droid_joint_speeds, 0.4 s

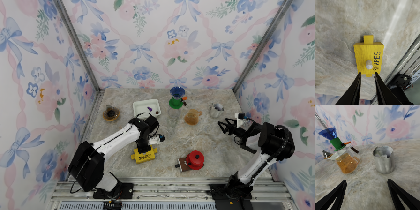R joints -31 112 34 55 -65 -1, 388 -358 77, 79 59 -17, 51 -79 -34, 92. L joints -38 84 61 -65 0 36, 195 153 95, 1 -1 -100, -96 -27 -1, 29. Camera -120 83 879, 63 0 -78, 0 -100 1

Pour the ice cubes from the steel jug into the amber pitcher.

[-0.04, 0.43, 0.23, 0.50, 0.02, -0.05, 0.00, 0.00, 0.00, 0.00, 0.00, 0.00, 0.00, 0.68]
